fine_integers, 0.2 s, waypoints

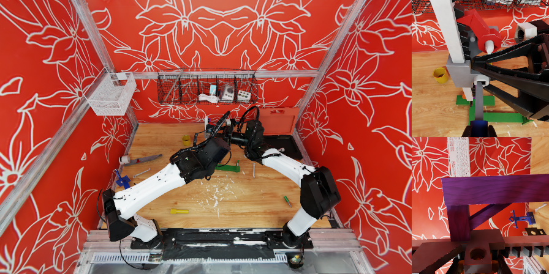R 369 34 310, 27 96 -4, -3 -3 -100, 32. L 297 48 316, 87 -9 -49, -11 -99 -1, 15. Camera -138 59 881, 65 1 -76, 0 -100 -1
36882,3383,31003,-15947,2339,-1957,3191,29738,4836,31621,26726,-1557,15630,1526

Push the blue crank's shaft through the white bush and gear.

36877,3383,30972,-15957,2349,-1945,0,30321,4520,31619,26690,-1631,15580,0
